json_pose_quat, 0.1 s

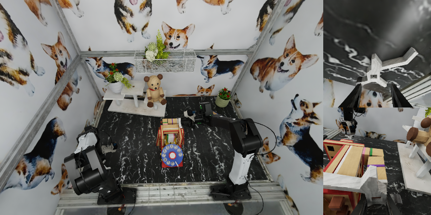R 386 -62 143, 4 97 -25, 99 0 17, 26. L 186 439 57, -11 16 -98, -86 -51 2, 44. Camera -130 71 884, 65 -2 -76, -3 -100 0
{"right": {"position": [0.386, -0.062, 0.143], "rotation": [0.384, -0.522, -0.592, -0.479], "gripper": 0.026}, "left": {"position": [0.186, 0.439, 0.057], "rotation": [0.042, -0.864, 0.493, 0.088], "gripper": 0.044}}

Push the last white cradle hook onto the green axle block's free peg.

{"right": {"position": [0.385, -0.062, 0.143], "rotation": [0.385, -0.521, -0.593, -0.479], "gripper": 0.000}, "left": {"position": [0.183, 0.453, 0.059], "rotation": [0.067, -0.864, 0.486, 0.112]}}
